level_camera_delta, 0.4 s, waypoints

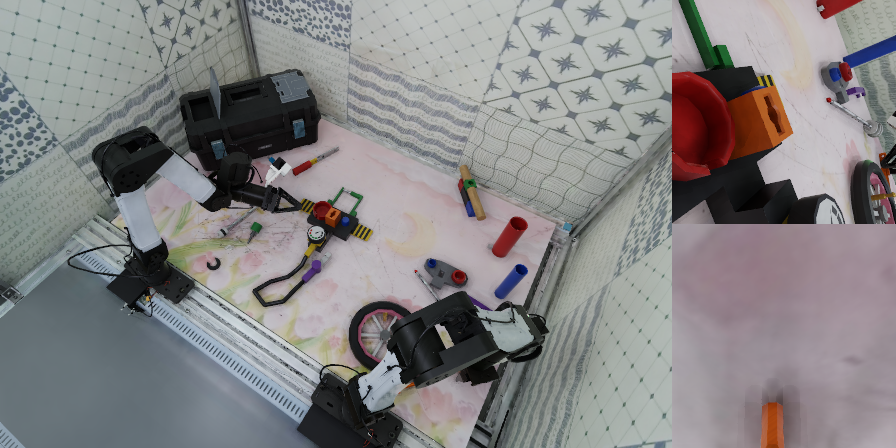R 277 945 214, -23 97 -7, 26 -1 -96, 30. L -111 875 627, 95 29 -13, 18 -83 -53, 69. Camera 964, 0 84 55, 100 0 0

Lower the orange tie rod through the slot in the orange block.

R495506501500499500501 L500500500500500500501
